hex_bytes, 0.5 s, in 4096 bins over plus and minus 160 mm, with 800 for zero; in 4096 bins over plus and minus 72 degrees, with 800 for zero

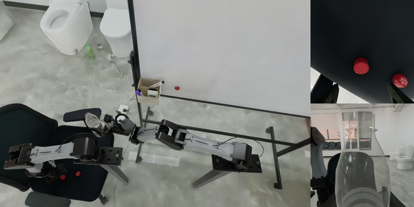R -316 886 383, -96 -23 14, 15 1 99, 60. L -608 1272 184, -1 100 -2, 79 2 62, 73. Camera 1799, 0 87 49, 100 0 0

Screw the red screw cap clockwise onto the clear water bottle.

7F48027F88008008006887FD8098098037FC80536A
